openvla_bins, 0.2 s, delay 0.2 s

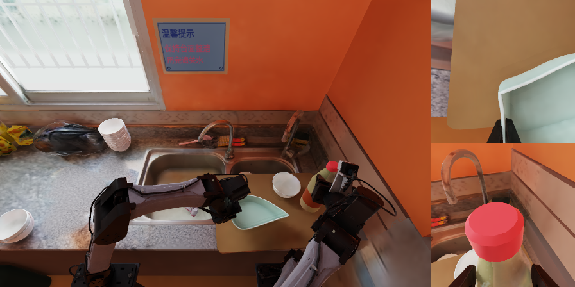R 358 114 628, 26 -47 84, 96 23 -17, 53. L 55 270 733, 28 59 76, 91 -42 -1, 4. Camera 818, 0 -68 -73

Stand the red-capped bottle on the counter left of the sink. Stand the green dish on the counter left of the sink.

129 129 128 128 128 128 34 128 128 128 128 128 128 0
